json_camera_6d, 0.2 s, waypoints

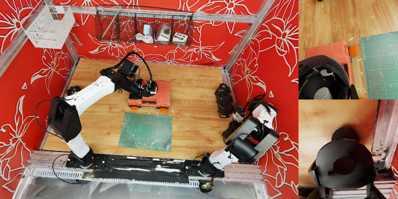R 458 190 842, -6 63 77, 99 13 -3, 59. L -12 -23 836, 65 32 69, -18 95 -27, 5. Camera 897, 2 -54 -84
{"right": {"position": [0.458, 0.190, 0.842], "rotation": [0.119, -0.763, 0.635, 0.991, 0.129, -0.031], "gripper": 0.059}, "left": {"position": [-0.012, -0.023, 0.836], "rotation": [0.742, -0.050, -0.668, -0.181, 0.945, -0.272], "gripper": 0.005}}

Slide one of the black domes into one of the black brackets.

{"right": {"position": [0.387, 0.112, 0.833], "rotation": [-0.233, -0.889, 0.394, 0.949, -0.119, 0.291], "gripper": 0.048}, "left": {"position": [-0.007, -0.032, 0.838], "rotation": [0.739, -0.049, -0.672, -0.152, 0.959, -0.238], "gripper": 0.000}}
